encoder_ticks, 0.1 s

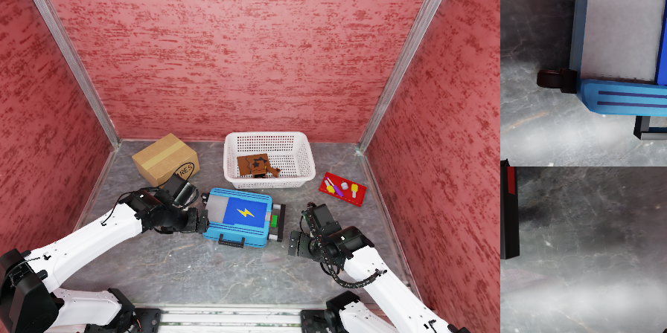R joints 25 52 40 -57 1 34, 183 -226 115, 33 13 -93, -14 -97 -18, 89. L joints -36 76 60 -51 1 -36, 241 124 150, 31 -24 -92, -5 -97 23, 90. Camera -135 -45 882, 64 -1 -77, 1 -100 1
2329,2645,2502,1405,2060,2436,89,1640,2908,2725,1469,2056,1641,90

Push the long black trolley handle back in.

done
